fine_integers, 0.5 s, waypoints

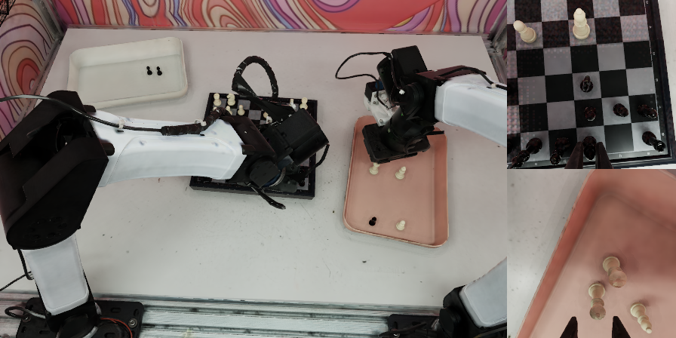R 317 -212 66, 23 6 -97, 27 -96 1, 25. L 276 -7 60, 50 -8 -86, -14 -99 2, 8. Camera -126 1 708, 53 4 -85, 5 -100 -1
31700,-21170,6605,-30636,-4284,-3654,2489,27576,-726,5964,29750,-1985,8095,783

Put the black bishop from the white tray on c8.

31759,-21357,5345,-30775,-4311,-3155,2538,27454,-890,5430,29777,-2003,8111,0
